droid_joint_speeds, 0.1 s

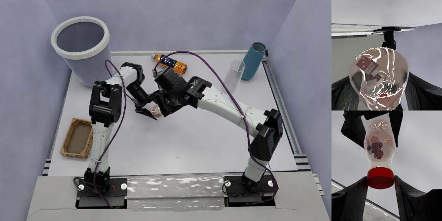R joints 53 102 99 -54 6 19, 265 36 203, 40 36 -84, 56 -82 -9, 40. L joints -17 135 107 -88 46 -51, 298 68 109, -50 -60 -62, 74 -67 6, 60. Camera -171 49 956, 50 -1 -87, -2 -100 0

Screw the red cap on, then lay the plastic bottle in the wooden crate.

[-0.09, -0.08, -0.13, 0.05, -0.08, 0.77, 0.61, 0.00, 0.00, 0.00, 0.00, -0.01, 0.00, 0.35]
